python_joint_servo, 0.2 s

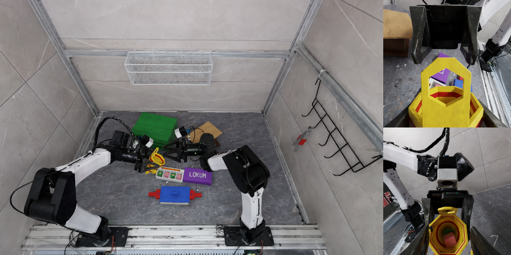R joints 31 111 51 71 -66 31, 297 47 207, -11 99 8, 93 13 -34, 49. L joints -11 87 51 -28 67 40, 273 93 164, 0 -94 -34, -93 -13 35, 67. Camera -138 -54 877, 65 -1 -76, -1 -100 1
right.servo_j([0.541, 1.944, 0.891, 1.245, -1.145, 0.533])
right.gripper.move(0.049)
left.servo_j([-0.194, 1.524, 0.895, -0.492, 1.163, 0.700])
left.gripper.move(0.067)

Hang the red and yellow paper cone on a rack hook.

right.servo_j([0.557, 1.949, 0.901, 1.233, -1.125, 0.529])
right.gripper.move(0.048)
left.gripper.move(0.060)
